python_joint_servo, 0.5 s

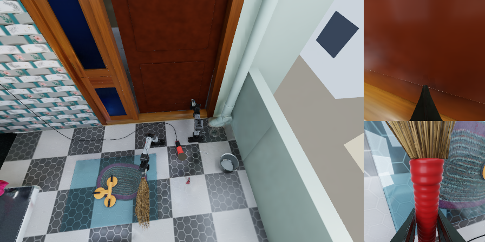R joints -16 112 98 -63 9 -15, 404 -393 142, 19 -21 -96, -6 -98 20, 37. L joints 174 74 40 27 -24 -2, -415 228 270, -95 -31 -10, -31 95 -1, 0. Camera 1100 -102 2051, -57 8 -82, 11 99 3
right.servo_j([-0.282, 1.950, 1.715, -1.093, 0.148, -0.258])
right.gripper.move(0.037)
left.servo_j([3.030, 1.292, 0.700, 0.479, -0.426, -0.037])
left.gripper.move(0.000)

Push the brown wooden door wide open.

right.servo_j([-0.150, 1.699, 1.509, -1.123, 0.110, -0.330])
right.gripper.move(0.000)
